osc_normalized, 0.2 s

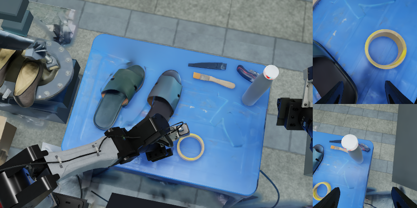R 373 -286 286, 61 12 -78, 20 -98 0, 78. L 264 7 64, 34 -45 -82, -86 -49 -9, 65. Camera 54 -6 1075, 29 6 -95, 21 -98 0

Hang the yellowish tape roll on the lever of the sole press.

[0.000, 0.000, 0.000, 0.000, 0.000, 0.000, -0.70, -0.067, -0.009, -0.069, -0.149, -0.041, 0.019, -1.00]
